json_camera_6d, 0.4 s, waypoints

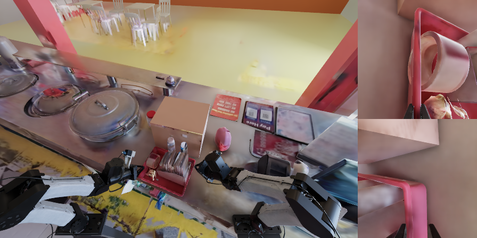R 102 265 803, -50 12 86, 67 68 29, 25. L -204 270 823, 61 -2 79, 79 -11 -61, 8. Camera 836, -2 -68 -74
{"right": {"position": [0.102, 0.265, 0.803], "rotation": [0.552, -0.721, 0.419, 0.669, 0.683, 0.293], "gripper": 0.025}, "left": {"position": [-0.204, 0.270, 0.823], "rotation": [-0.099, -0.994, 0.046, 0.787, -0.106, -0.607], "gripper": 0.008}}

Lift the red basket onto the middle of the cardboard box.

{"right": {"position": [0.099, 0.256, 0.807], "rotation": [0.542, -0.743, 0.394, 0.679, 0.663, 0.316], "gripper": 0.026}, "left": {"position": [-0.206, 0.270, 0.824], "rotation": [-0.099, -0.994, 0.045, 0.791, -0.106, -0.602], "gripper": 0.005}}
